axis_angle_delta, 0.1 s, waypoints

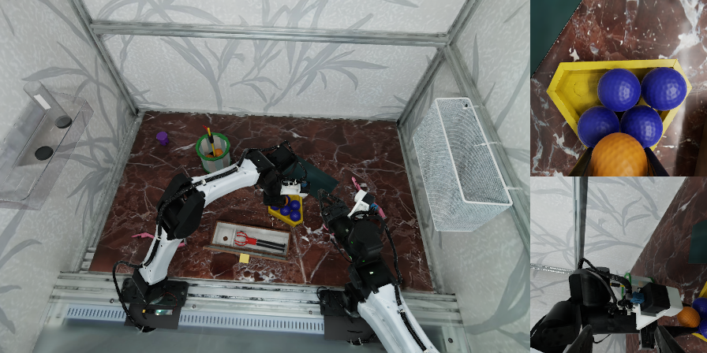R 250 -187 222, 88 46 -10, 3 -26 -97, 45. L 310 -74 68, 1 -32 -95, -100 -1 -1, 38. Camera -139 -43 972, 51 3 -86, 6 -100 0

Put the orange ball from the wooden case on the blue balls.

right position: 0.0 0.0 0.0; rotation: -0.31 0.85 0.43 0.3; gripper: 4.6
left position: -0.1 -0.2 0.1; rotation: -0.81 -0.45 -0.37 0.7; gripper: 3.2
